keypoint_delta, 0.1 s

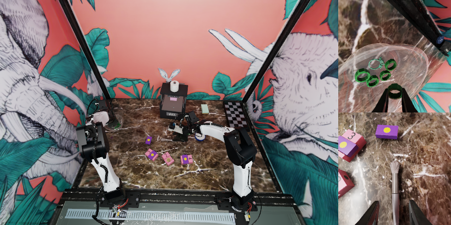R 40 805 464, -70 72 5, 9 1 100, 40. L -387 800 592, -14 87 48, -49 -48 73, 21. Camera 863, 1 77 64, 100 -1 0

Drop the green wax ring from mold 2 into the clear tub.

R500511500499499502497499493 L500495500481480530519519473
